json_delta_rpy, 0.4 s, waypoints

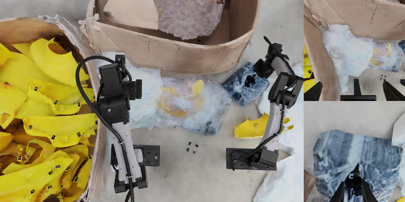R 483 -390 86, 1 1 -100, -68 -73 -1, 25. L 268 305 617, 48 -1 -88, 0 -100 1, 92. Camera 58 195 1504, 17 1 -99, 3 -100 0

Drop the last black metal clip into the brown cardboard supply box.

{"right": {"position": {"x": -6.8, "y": 0.8, "z": -4.4}, "rotation": {"roll": 0.2, "pitch": 1.1, "yaw": -0.5}, "grip": 0.29}, "left": {"position": {"x": 0.1, "y": 0.1, "z": 0.2}, "rotation": {"roll": 0.0, "pitch": -0.1, "yaw": 0.0}}}
